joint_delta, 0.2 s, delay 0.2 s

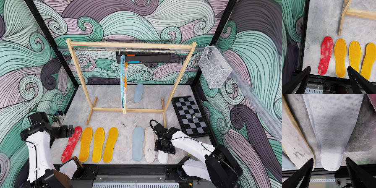R joints 38 69 32 -52 0 47, 124 -204 34, 1 2 -100, -15 -99 -2, 76. L joints 36 55 51 -64 11 26, 184 397 165, 41 6 -91, 13 -99 0, 89. Camera -126 -64 877, 65 1 -76, 1 -100 -1

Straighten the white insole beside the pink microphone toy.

R500502497495502500501 L500500500500500500501
